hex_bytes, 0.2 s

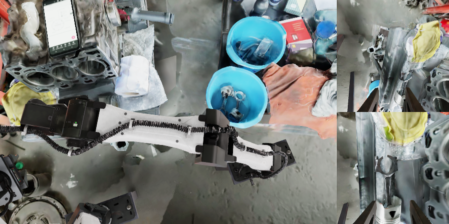R -243 643 154, -35 86 38, -15 -45 88, 46. L -366 614 13, -11 90 42, -33 -43 84, 37. Camera 1247, 0 97 23, 100 0 0

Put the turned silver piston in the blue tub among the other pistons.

7FA7FA8098057FA8008327FD7F6806800800800985
